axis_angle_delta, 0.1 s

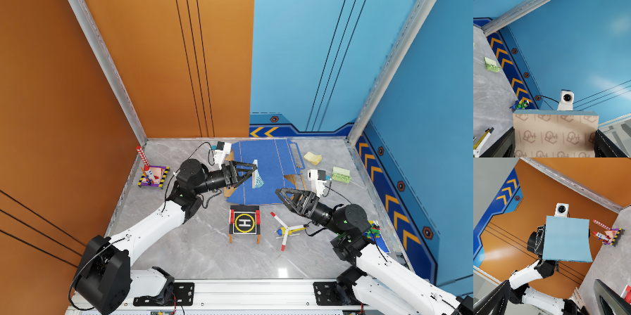R 207 -77 319, 43 87 24, 50 -1 -86, 89. L 279 9 331, 26 -96 7, -43 -5 90, 75. Camera -135 49 875, 65 1 -76, 0 -100 -1

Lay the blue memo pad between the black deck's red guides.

right rotation: -0.71 0.70 0.10 0.1; gripper: 9.0
left position: -0.3 0.0 1.2; rotation: -0.45 -0.86 -0.22 2.3; gripper: 7.3
